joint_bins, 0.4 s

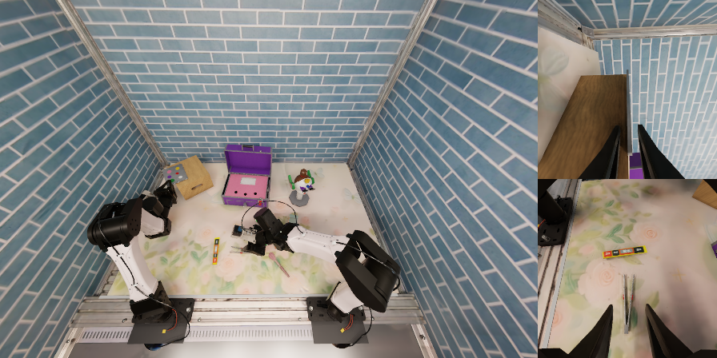R joints 47 92 48 -8 -26 -29, 207 28 78, 5 71 -70, 100 -8 -2, 42. L joints 15 123 43 80 8 -90, 495 413 107, 99 12 0, 0 1 100, 24. Camera -54 -58 801, 64 -1 -77, -1 -100 1

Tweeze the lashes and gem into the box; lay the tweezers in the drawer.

136 139 124 148 131 136 117 128 128 128 128 128 128 4
